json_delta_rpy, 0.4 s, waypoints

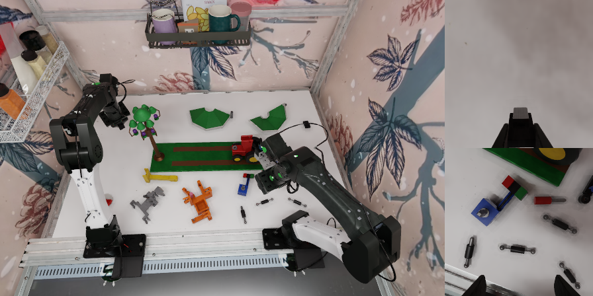R 164 -225 132, 23 11 -97, 42 -91 -1, 63. L 479 354 100, 24 15 -96, 58 -81 2, 23. Camera -193 -48 893, 55 -3 -83, -4 -100 0

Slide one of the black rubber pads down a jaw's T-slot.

{"right": {"position": {"x": 0.1, "y": 0.1, "z": 0.1}}, "left": {"position": {"x": -115.1, "y": 10.4, "z": 110.2}, "rotation": {"roll": -3.0, "pitch": -13.6, "yaw": -0.4}, "grip": 0.13}}
